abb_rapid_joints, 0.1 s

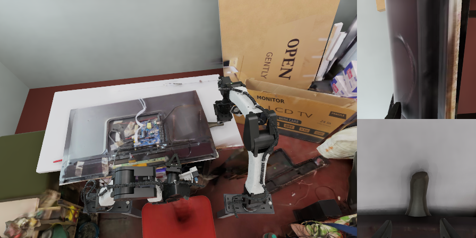R joints 11 123 98 -65 -9 93, 400 -206 60, -3 15 -99, -99 -14 1, 53. L joints -84 121 33 54 -76 54, 196 11 43, 99 -10 -14, -14 -1 -99, 37. Camera -107 -21 985, 48 2 -88, 1 -100 -2
T_ROB_R: MoveAbsJ [11.0,123.3,98.5,-65.3,-8.7,93.3], vmax, fine, tool0;
T_ROB_R: g_MoveTo 52.5;
T_ROB_L: MoveAbsJ [-84.0,121.3,32.7,53.7,-75.9,54.4], vmax, fine, tool0;
T_ROB_L: g_MoveTo 37.1;

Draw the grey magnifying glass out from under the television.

T_ROB_R: g_MoveTo 51.8;
T_ROB_L: MoveAbsJ [-83.9,111.0,33.7,43.5,-75.7,55.6], vmax, fine, tool0;
T_ROB_L: g_MoveTo 0.2;
